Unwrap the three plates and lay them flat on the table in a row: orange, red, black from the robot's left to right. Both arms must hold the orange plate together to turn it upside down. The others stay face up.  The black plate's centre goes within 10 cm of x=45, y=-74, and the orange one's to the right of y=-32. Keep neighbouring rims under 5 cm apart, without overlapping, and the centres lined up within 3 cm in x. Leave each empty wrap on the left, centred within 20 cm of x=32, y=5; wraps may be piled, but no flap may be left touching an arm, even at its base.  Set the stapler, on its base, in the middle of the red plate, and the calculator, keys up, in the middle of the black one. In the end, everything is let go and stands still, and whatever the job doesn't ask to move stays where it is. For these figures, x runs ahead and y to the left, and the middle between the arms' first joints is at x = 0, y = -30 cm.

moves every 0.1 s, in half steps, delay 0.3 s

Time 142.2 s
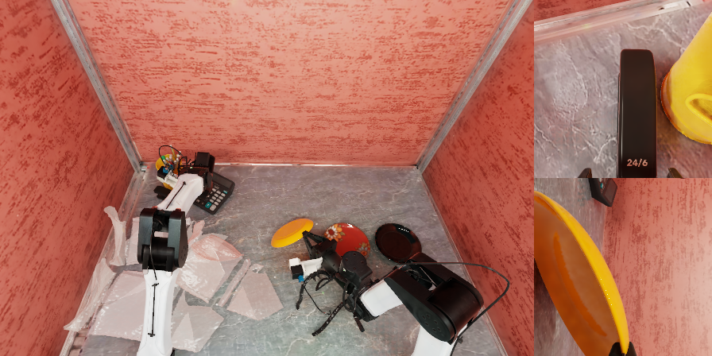C549 R529687360443509582494400507003 L421703405435570531536493593044

R495490503500500500507 L474524514500498500500
R503494494494500497519 L465534519
R510468487498500500512 L462544521
R513456484500500500514 L467548519
R510442485502502500506 L472546522
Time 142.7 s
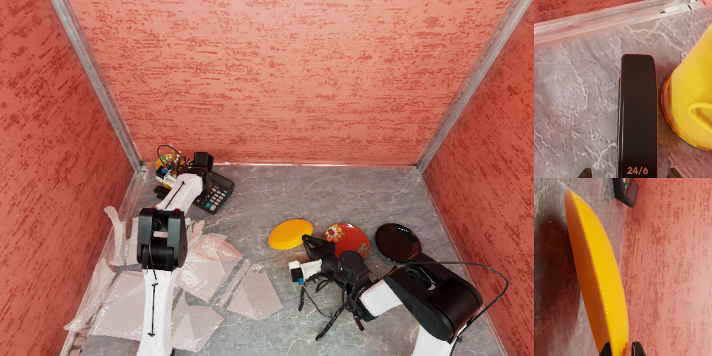C549 R530694359444520581488402516014 L419703406434569530535492593044

R507450491502502500500 L485534520
R509464493499502496500 L494522515
R509478495497502495500 L502512512
R507482497497502495500 L506508511
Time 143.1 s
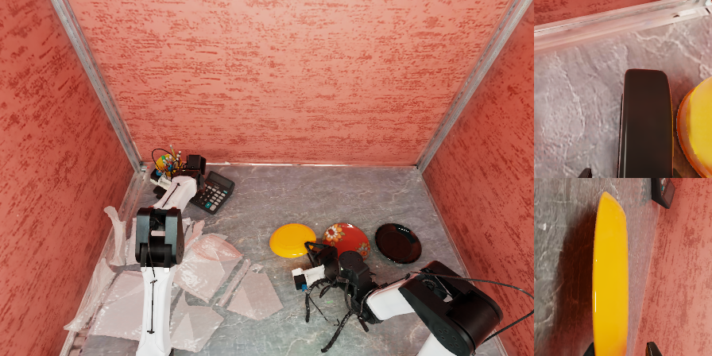C549 R533699354446535577480406529029 L412709407433569528533493594044

R502484502499500496500 L507508509501504496496
R499484508501500496500 L507508509
R494484515503500496500 L507510507501502496491
R488482523502500498500 L507512505500502498493
